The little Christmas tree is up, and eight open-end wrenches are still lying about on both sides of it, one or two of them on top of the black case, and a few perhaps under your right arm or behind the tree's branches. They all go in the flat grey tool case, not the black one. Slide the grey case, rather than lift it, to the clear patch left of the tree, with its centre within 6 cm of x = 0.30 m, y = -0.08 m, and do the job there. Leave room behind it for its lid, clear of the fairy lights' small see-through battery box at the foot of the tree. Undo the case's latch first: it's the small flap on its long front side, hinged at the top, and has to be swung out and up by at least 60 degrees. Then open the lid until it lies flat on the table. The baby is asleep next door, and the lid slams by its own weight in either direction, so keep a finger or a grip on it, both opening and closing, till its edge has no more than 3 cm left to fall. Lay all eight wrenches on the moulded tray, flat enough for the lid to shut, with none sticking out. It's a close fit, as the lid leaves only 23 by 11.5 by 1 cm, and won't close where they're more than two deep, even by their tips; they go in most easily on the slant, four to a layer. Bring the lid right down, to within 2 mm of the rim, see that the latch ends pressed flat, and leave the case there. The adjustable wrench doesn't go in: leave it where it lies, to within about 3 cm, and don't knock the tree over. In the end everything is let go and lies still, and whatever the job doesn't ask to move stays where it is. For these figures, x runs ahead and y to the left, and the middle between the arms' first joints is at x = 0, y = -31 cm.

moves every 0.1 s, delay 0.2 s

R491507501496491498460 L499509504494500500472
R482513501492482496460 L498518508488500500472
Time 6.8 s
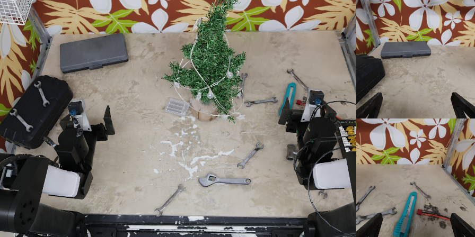C560 R582686371518518597598495483091 L428686371496517598600499504091

R473517502487469492468 L494522524482498498485
R468517502484459490488 L490523537477497497500
R465510504485453489494 L485523551473495496500
R463509503484449489500 L483527555468495496500
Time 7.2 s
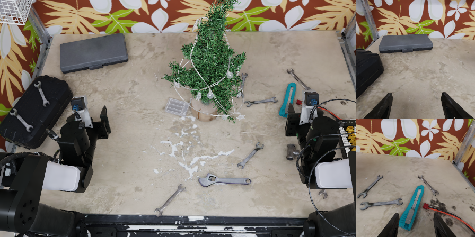C560 R578691372495531595599489509040 L426690380494531595600500507064

R463511499483447489500 L482529556466494495500
R465513494481447489500 L482529554465494495500
R467516491480447490500 L483527552467494495500
R468517487479448490500 L483525550469494495500
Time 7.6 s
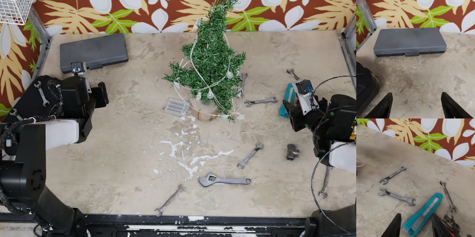C560 R572690378460546579582480553040 L421692405489554584599500513064

R471515485479448490500 L485521543476495495500
R472512482478449491500 L486517537481496496500
R473509478476449492500 L491518521488497497500
R472506473474449492500 L494516512493498498500
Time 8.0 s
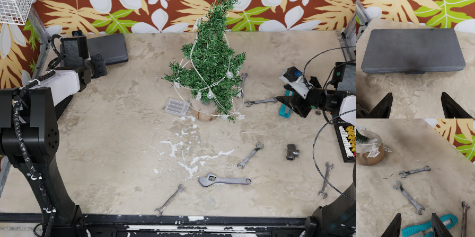C560 R568691385439564546546482587040 L417694424487568572598501518064

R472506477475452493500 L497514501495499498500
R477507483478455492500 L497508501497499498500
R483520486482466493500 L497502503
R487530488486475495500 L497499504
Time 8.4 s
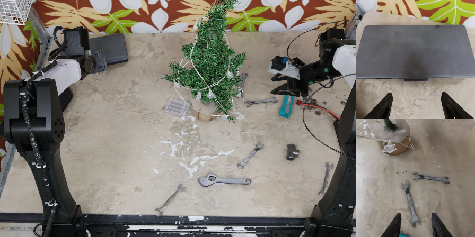C560 R561693392435575509502490599040 L417698425487572568598501518064

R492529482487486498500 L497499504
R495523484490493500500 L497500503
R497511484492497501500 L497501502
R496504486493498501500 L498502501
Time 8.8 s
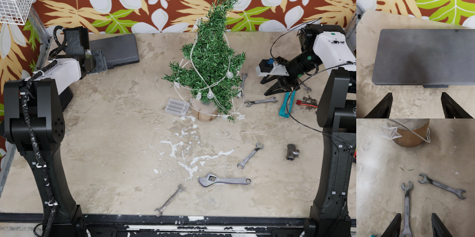C560 R559702392438578496488496599040 L417697425487572568598500518064

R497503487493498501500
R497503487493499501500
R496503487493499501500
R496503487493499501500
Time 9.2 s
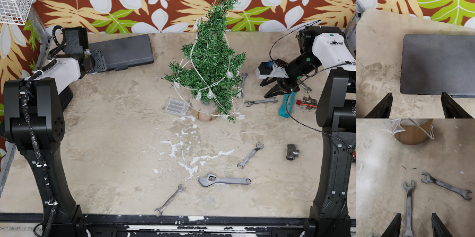C560 R560702392438578495487496599040 L416698425487572568598500519064

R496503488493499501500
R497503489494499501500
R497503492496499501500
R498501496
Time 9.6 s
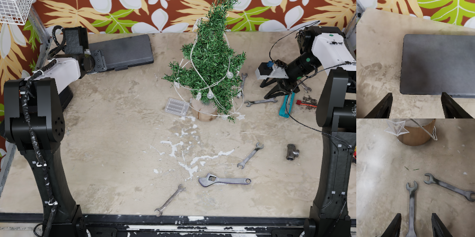C560 R559703390438578491487500599040 L416698426487572568598500519064

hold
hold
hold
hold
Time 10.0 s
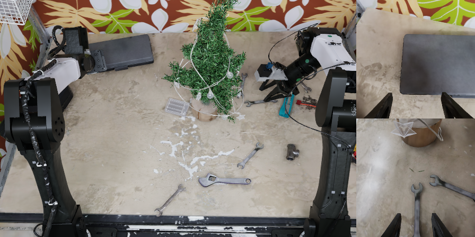C560 R559703389437577490486502599040 L416698426487572568598500519064

hold
L505499500501499500500
L511500499501498500500
L529503497
L543506495
L556510493502501501500
L557512492
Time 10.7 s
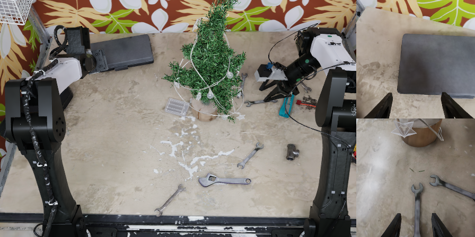C560 R559703389437577490486502599040 L425699425488572568598498519063

L539517496502500502500
L523520501502499502500
L507527504
L498531503499498502500
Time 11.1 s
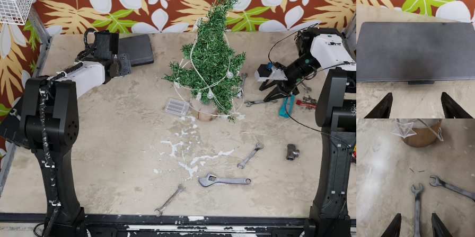C560 R558703389437577490486502599040 L440701424492571570599498514063

L495525505499498502500
L494516508
L494507511502498502500
L493501514503498501500
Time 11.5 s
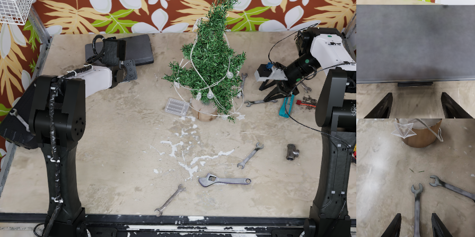C560 R558703389437577490486502599040 L441711424491574567599499514063

L494498510503498501500
L494500506
L495501503
L496500502
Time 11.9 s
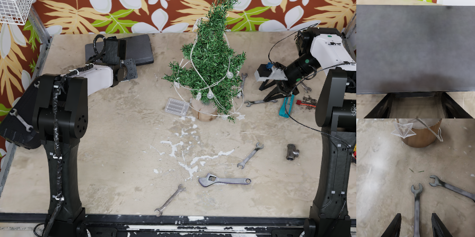C560 R558703389437577490486502599040 L440712427491573568599499515063

L496500502
L496500502
L496500502
L496500501
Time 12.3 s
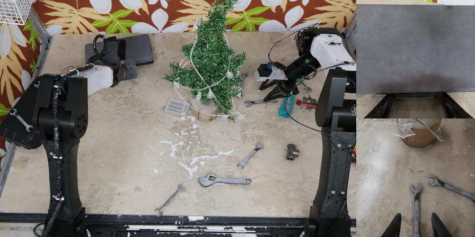C560 R558703389437577490486502599040 L440712428491572568599499515063

L497501500
L498500500
hold
hold
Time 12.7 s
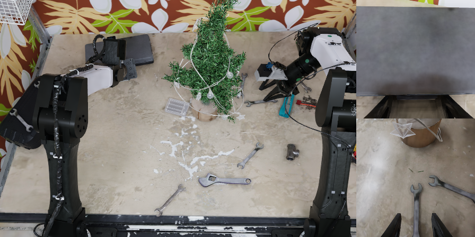C560 R558703389437577490486502599040 L439712428490572569599499516063

hold
hold
L499501500500500501482
L498501501500500501482
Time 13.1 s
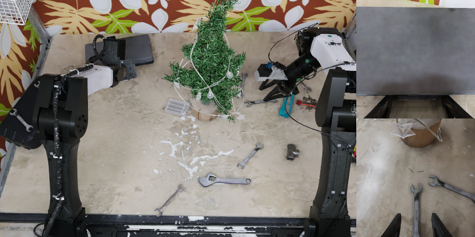C560 R558703389437577490486502599040 L439712428489572569599500516059

L499501501500500500490
L499501501
hold
L500500502
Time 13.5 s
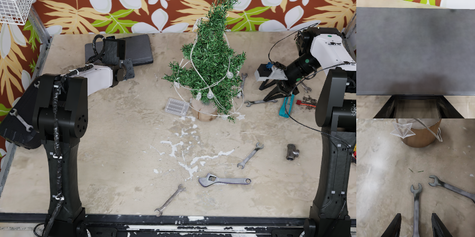C560 R558703389437577490486502599040 L439711428489571569599500517049

L501497499500503500506
L503494496501505500500
L505493484502508500500
L508492472502512500500
L510492454500515500500
L512492444499516499500
L513492438499516499500
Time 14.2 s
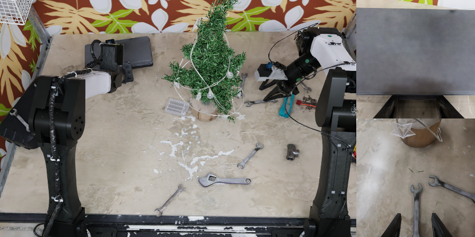C560 R558703389437577490486502599040 L438711422492569572599500511049

L514493437499515499500
L513493438500513499500
L513494439500512499500
L512495438500510499500
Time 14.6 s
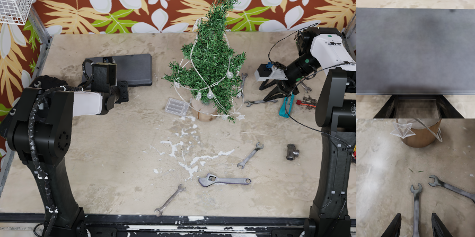C560 R558703389437577490486502599040 L438712401499571571600500502049

L511496437499508499500
L511498436499506499500
L512498436499505499500
L510501434498504499500
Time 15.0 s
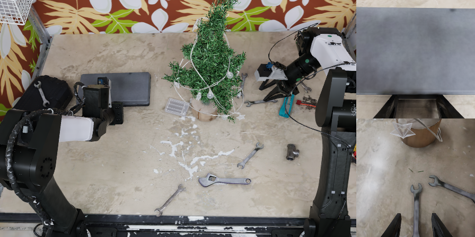C560 R558703389437577490486502599040 L437711379502571570600500497049

L507502435497503499500
L505504436496502500500
L503506437495501500500
L501509439494500501500
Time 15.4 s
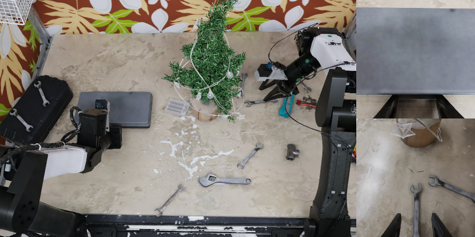C560 R558703389437577490486502599040 L437711360503571570600501495049

L499511440492499501500
L497513443492499501500
L496514445492498502500
L496513451493498501500
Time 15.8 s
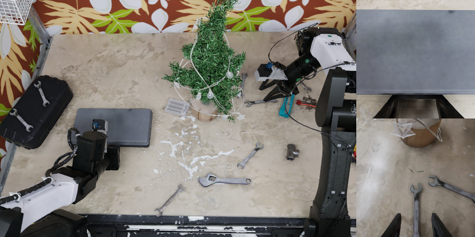C560 R558703389437577490486502599040 L438710346504571570600501494049

L497512456493499501500
L498509468495500500500
L501507478497501499500
L501505487
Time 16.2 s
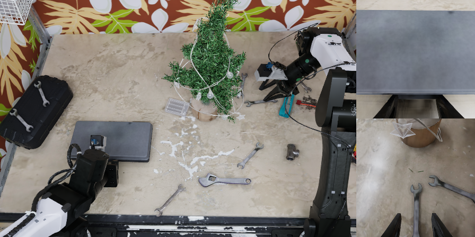C560 R558703389437577490486502599040 L438710335505571570600500492049

L501505491
L501505493
L500505493
L500505493
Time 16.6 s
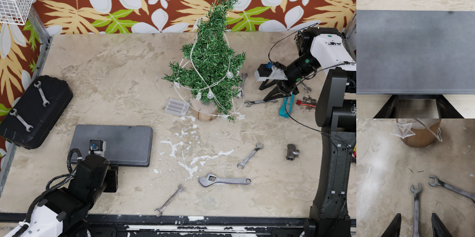C560 R558703389437577490486502599040 L438710334505571570600500492049

L501505493
L501505494
L501505495
L501503497
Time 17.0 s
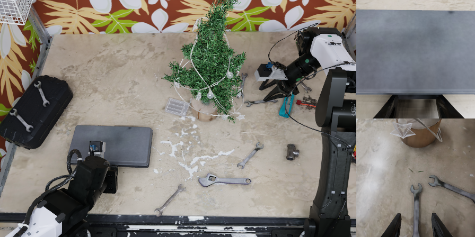C560 R558703389437577490486502599040 L438711333505571570600500492049

L501502498
hold
hold
hold
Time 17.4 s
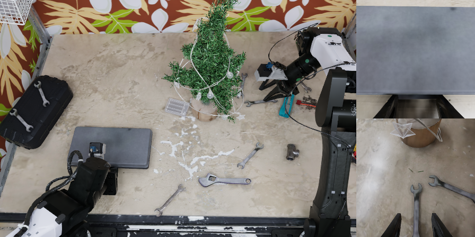C560 R558703389437577490486502599040 L438712332505572569600500493049

L502503495494501500500
L503506490488502500500
L502506486478503500500
L502506482470503501500
L502505482466504501500
L501504482465504501500
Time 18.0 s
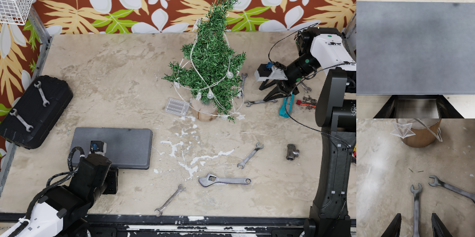C560 R558703389437577490486502599040 L438711331504583556600500494049

L500502482465504501500
L499500482465504501500
L499499485467504501500
L498498487468504502500
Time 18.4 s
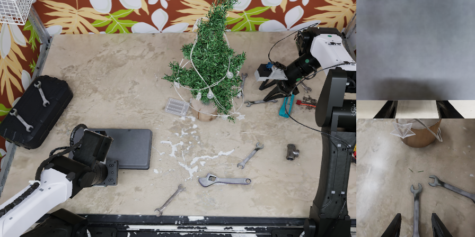C560 R558703389437577490486502599040 L438711330502595530600500495049

L499498491476504501500
L498498494482504501500
L497499493489504501500
L497500495492504501500
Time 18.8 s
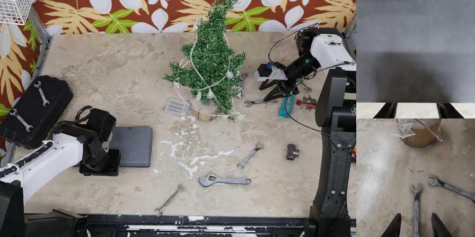C560 R558703389437577490486502599040 L439710330500600507600500496049

L497500497495504501514
L497500498496504501515
L497499502503504500510
L497497507509503500500
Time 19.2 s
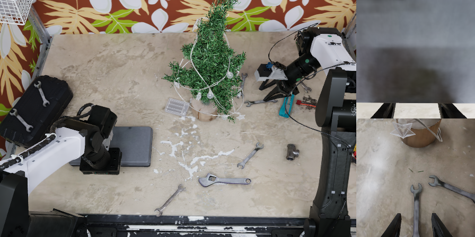C560 R558703389437577490486502599040 L439711330500600505600500496062

L496496508521502501500
L496494510531502501500
L494494509538501501500
L494494511541500502500
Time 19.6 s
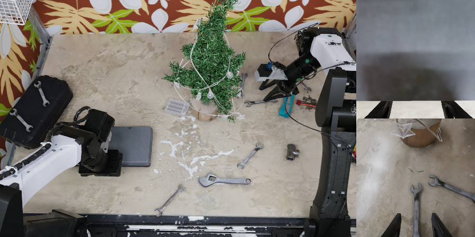C560 R558703389437577490486502599040 L438710329503597524600498496063

L495496511537500502500
L495498510532500503500
L496497509523500502500
L497498507516501503500
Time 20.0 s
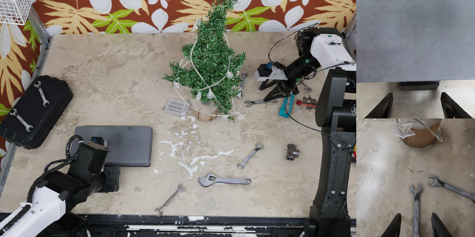C560 R558703389437577490486502599040 L438712328507582557600496493063

L496496506509500503500
L496497506506500504500
L496497505503500504500
L497497505503500504500
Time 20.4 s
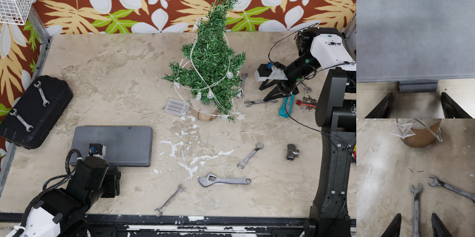C560 R558703389437577490486502599040 L438712329508577563600496492063

L497497505503501503500
L497497505503501503500
L497497504502501503500
L498498503502501503500
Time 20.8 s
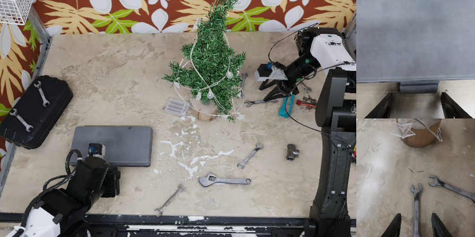C560 R558703389437577490486502599040 L438712329507576564600497492063

L498498502
hold
hold
hold
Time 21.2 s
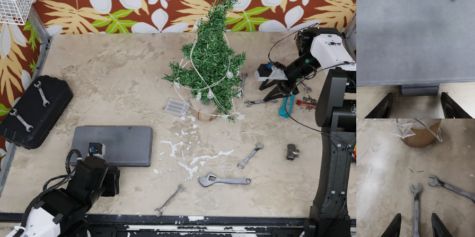C560 R558703389437577490486502599040 L438711330506575565600499492063

hold
L501499503500497499500
L502498506501494499500
L502499505500495499482
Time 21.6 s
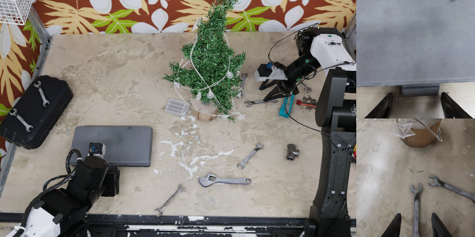C560 R558703389437577490486502599040 L437711330505576565600500492063

L503496504501496498482
R501501501 L502497500500498498490
R500501503501501500500 L501497499
R501507504 L502499495494499499500
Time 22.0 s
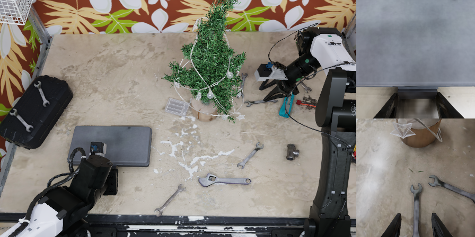C560 R558703389437577490486502599040 L438712331504576565600501494049

R501513504502502500500 L502501491488500499500
R502520502 L502501487479501499507
R504526499 L503501483472502499500
R506525500 L502500483468502499500
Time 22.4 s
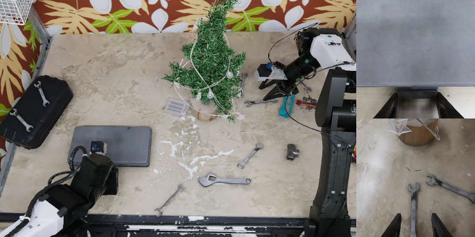C560 R558706390437577492486500599040 L438712330503582557600500495049

R508525501499502500500 L502499483466502499500
R507524499 L501497484466502499500
R508522498 L501495484466502499500
R508515497 L500494487468501499500
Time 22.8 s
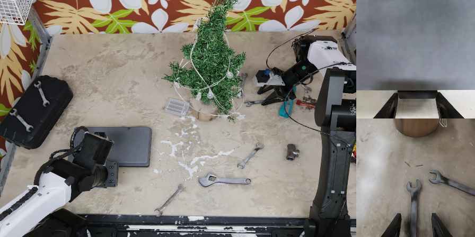C560 R559712390437577492487500599040 L438711329501596529600500495049

R508514496498501499500 L500494489470501499500
R508514496498500498460 L500494492478500499500
R508514497498500498460 L500495495484499499500
R508514495497500497480 L500496495491499499500
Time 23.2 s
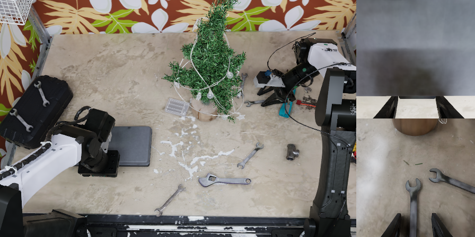C560 R559712390435576493488499599020 L438710330500600505600500495049

R508514495497500497480 L500496496494499499500
R508513495497500497480 L500496498497499500514
R507513496497500496490 L500496500498498500514
R507513495497500496490 L500496504505498500509
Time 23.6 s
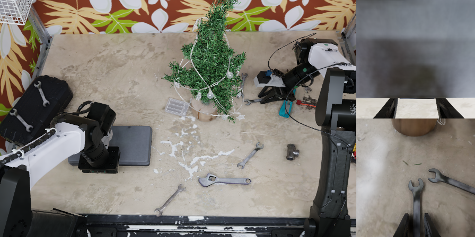C560 R559712390434575493488499599020 L438709330500600500600500495053

R507513495497500496490 L500496507511497500500
R507513495497500496490 L499494509525496500500
R507513496497500496490 L498492511536495500500
R507513495497500496490 L499492509543495500500
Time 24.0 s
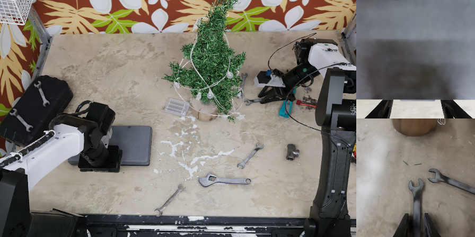C560 R559712390434575493488499599020 L438709332500599516600501496062

R507513495497500496490 L499492510546495499500
R507513496497500496490 L499496508541495499500
R507513496497500496490 L499498507536495498500
R507513496497500496490 L500498506525496498500
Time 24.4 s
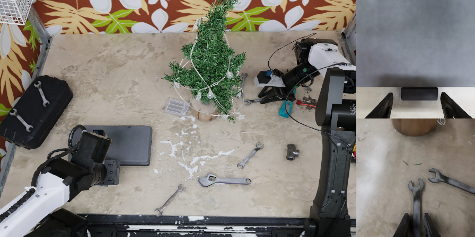C560 R559712390434575493488499599020 L438709331502585553600501494062

R507513496497500496490 L501501503515498498500
R507513496497500496490 L500498503508497498500
R507513495497500497490 L501497503505498498500
R507513496497500497490 L501497502503498497500
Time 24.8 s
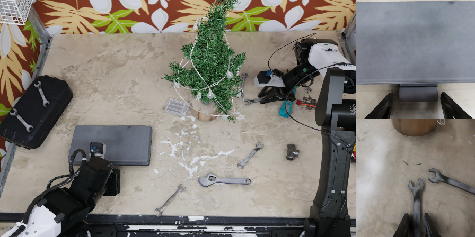C560 R559712390434575493488499599020 L438711331503572569600502494062

R507513495497500496490 L501498501502498497500
R507513495497500496490
R507513495497500496490
R507513495497500496490
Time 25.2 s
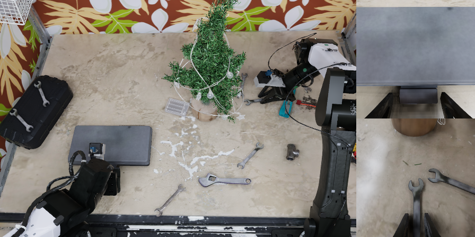C560 R559712390434575493488499599020 L438710332503571570600501495062

R507513495497500496490
R507513496497500496490
R507513495497500496490
R507513496497500496490
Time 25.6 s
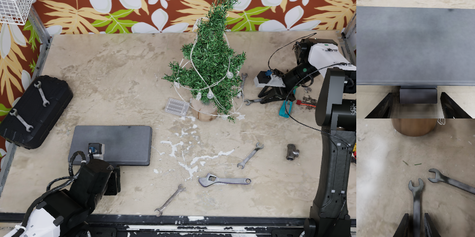C560 R559712390434575493488499599020 L438710332503571571600499496062

R507513496497500496490 L500500502500502501500
R507513495497500496490 L501499503500503501500
R507513495497500496490 L500499503500502500483
R507513496497500496490 L500500501499502500483
R507513496497500496490 L499503498497502501490
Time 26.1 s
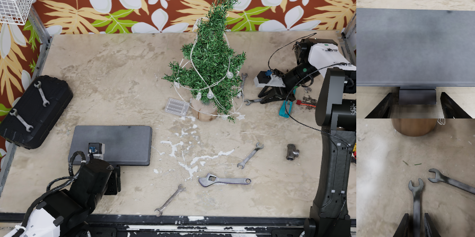C560 R559712390434575493488499599020 L438709332504570571600499496052

R507513496497500497490 L499505496496502501500
R507513496497500497490 L498500491492503502500
R507513496497500496490 L498496486488504503500
R507513496497500496490 L500478487483505503506
